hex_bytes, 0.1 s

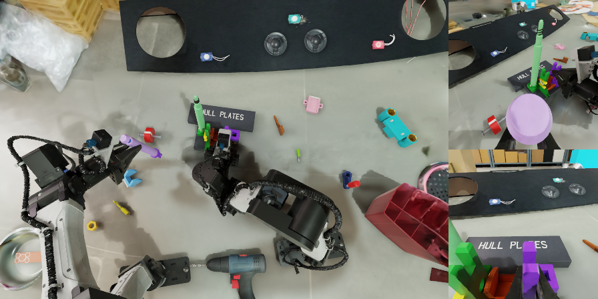R 5 737 285, 16 17 97, 99 0 -16, 12. L -228 604 207, 64 35 68, 73 0 -69, 22. Camera 829, 0 95 31, 100 0 0

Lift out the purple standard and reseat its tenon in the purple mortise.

8A27F17FB7DF8608A5FFF800800800800800800FFF
